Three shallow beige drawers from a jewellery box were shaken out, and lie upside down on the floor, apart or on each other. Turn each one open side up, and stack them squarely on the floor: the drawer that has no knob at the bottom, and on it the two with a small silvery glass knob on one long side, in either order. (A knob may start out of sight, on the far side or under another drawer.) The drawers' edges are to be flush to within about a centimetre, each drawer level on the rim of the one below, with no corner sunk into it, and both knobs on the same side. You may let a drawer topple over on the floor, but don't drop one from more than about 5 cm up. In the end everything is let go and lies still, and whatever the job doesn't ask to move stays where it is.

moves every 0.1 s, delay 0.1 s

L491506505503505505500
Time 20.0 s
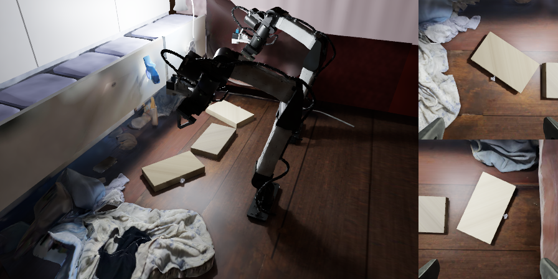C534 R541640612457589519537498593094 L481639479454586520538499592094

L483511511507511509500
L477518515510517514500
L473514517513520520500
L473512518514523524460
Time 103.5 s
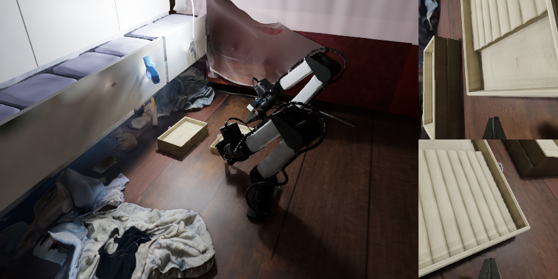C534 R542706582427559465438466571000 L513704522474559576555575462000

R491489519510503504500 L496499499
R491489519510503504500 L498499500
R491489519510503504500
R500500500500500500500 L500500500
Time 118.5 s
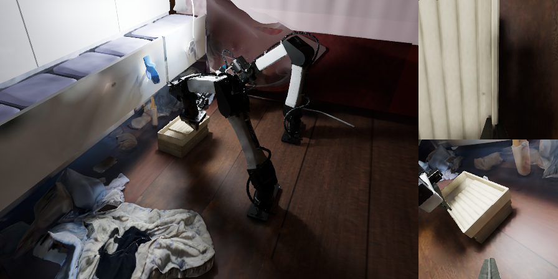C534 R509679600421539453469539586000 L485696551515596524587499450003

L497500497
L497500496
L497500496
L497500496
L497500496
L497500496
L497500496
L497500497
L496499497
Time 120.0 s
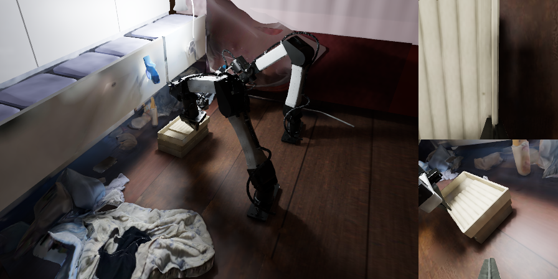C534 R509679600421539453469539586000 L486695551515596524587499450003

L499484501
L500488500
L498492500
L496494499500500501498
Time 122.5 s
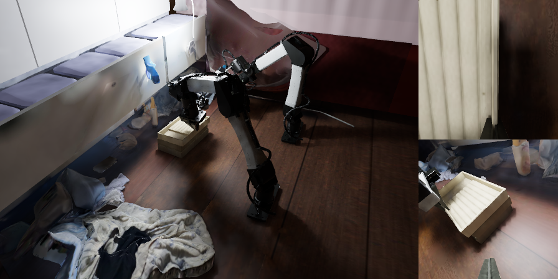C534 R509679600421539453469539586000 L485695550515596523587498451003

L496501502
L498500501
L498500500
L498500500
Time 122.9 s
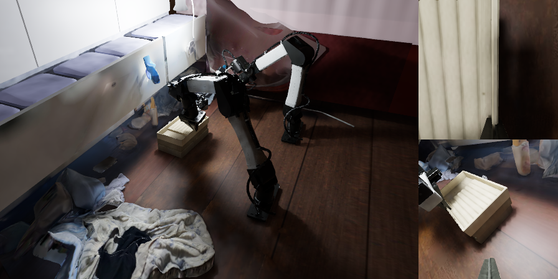C534 R509679600421539453469539586000 L485696550514596523587499451003

hold
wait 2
L499501500
L498503500
L498502500500500500540
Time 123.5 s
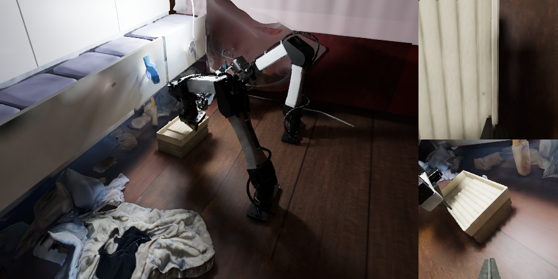C534 R509679600421539453469539586000 L484696551514596524587500451003

L499501500500500500540
L504488495497500498529
L510474491495500497505
L513467488494500496500
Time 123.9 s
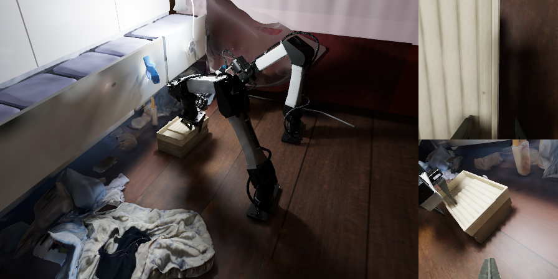C534 R509679600421539453469539586000 L484695550514596523587499451042

R500500500500500500540 L517459492495500497500
R500500500500500500540 L521457494496500498500
R500500500500500500531 L523455497498500499500
R500500500500500500506 L531458493500500501500
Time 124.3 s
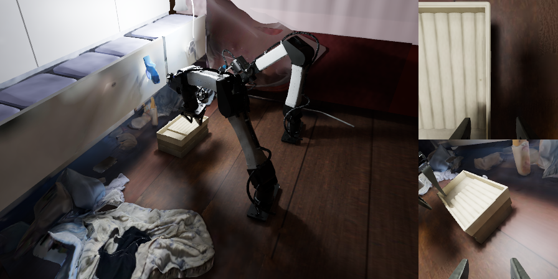C534 R509679600421539453469539586041 L486685550515596522587498451043

L538460488502500502500
L532467487502500502500
L521474481
L511484478500499501500
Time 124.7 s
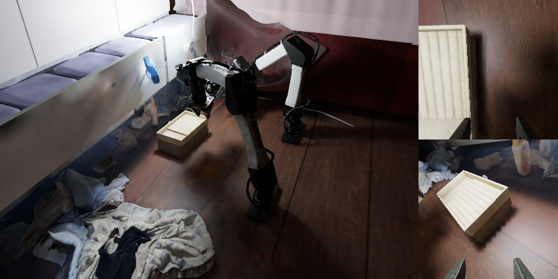C534 R509679600421539453469539586045 L494676547514596524586500450043

L509491474498499499500
L505488478
L503486480
L504486484500502501500
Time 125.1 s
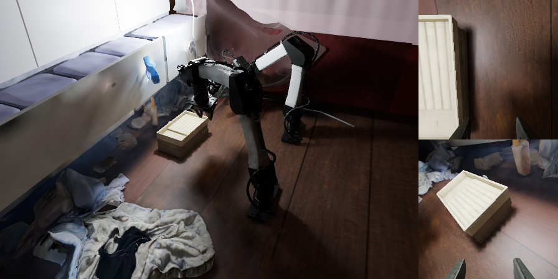C534 R509679600421539453469539586045 L496675542515596523587498451043

L504487486
L503488487
L502488486500501500500
L502487485
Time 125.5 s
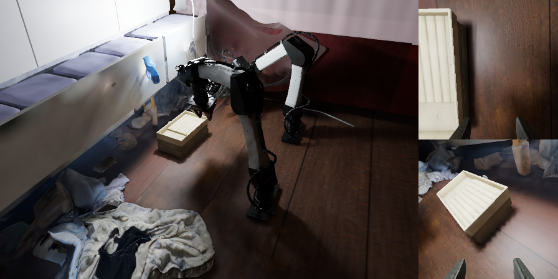C534 R509679600421539453469539586045 L495674539514596523587499451043

L502487484500500501500
L504487486
L506489488
L506490491
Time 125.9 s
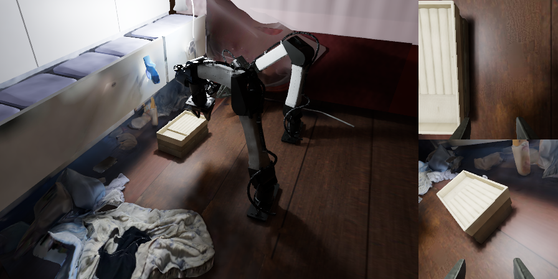C534 R509679600421539453469539586045 L494673537513596524588500452043

L506492492
L506492492
L506491492
L506492492
L506492492
L506491492
L506491492
L506491492
L506491492
L506491492
L505492493
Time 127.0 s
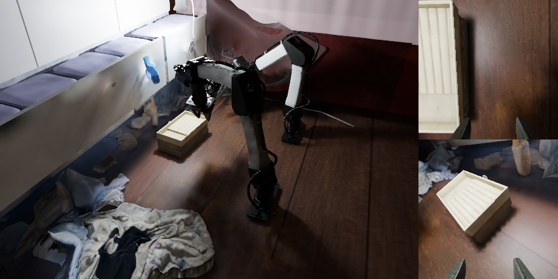C534 R509679600421539453469539586045 L495672536513596524587500451043

L503494495
L501498498
hold
hold
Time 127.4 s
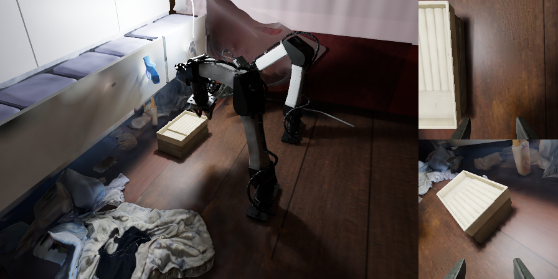C534 R509679600421539453469539586045 L496670535514596524587500451043

hold
hold
hold
hold
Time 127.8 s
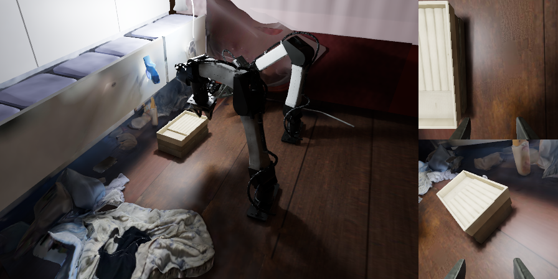C534 R509679600421539453469539586045 L496670535514596524587500451043

hold
hold
hold
hold
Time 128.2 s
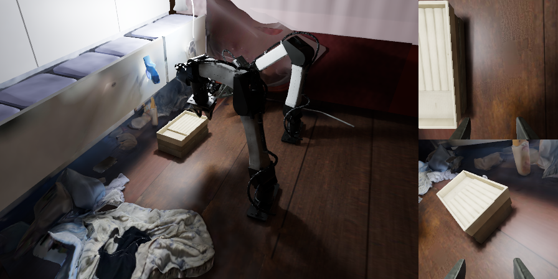C534 R509679600421539453469539586045 L496670535514596523587500451043

hold
hold
hold
hold
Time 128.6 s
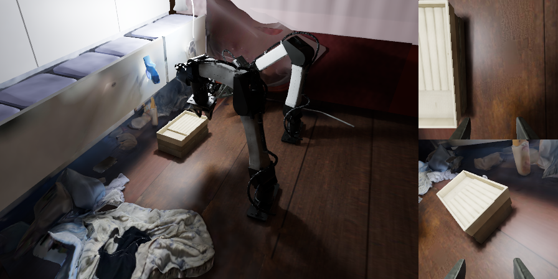C534 R509679600421539453469539586045 L496670535513596523587500451043

done
